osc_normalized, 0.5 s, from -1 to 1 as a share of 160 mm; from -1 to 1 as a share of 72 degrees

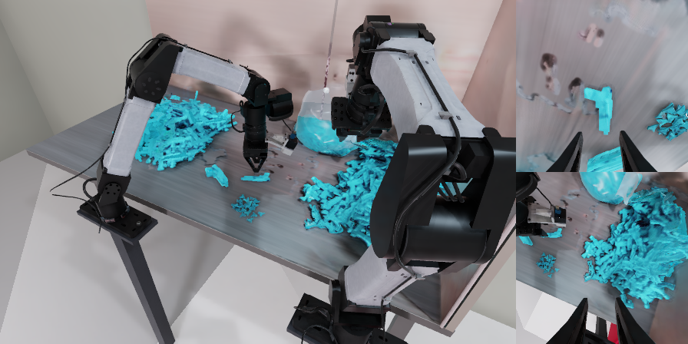R 258 -189 266, 44 20 -88, 42 -91 1, 33. L 327 74 54, 1 -1 -100, -89 -46 -1, 42. Camera -314 -297 602, 68 39 -62, 50 -87 0

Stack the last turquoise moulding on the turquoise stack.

[-0.005, -0.005, 0.003, 0.004, -0.001, 0.000, 0.29, 0.001, 0.006, -0.001, 0.000, 0.000, 0.000, 0.08]
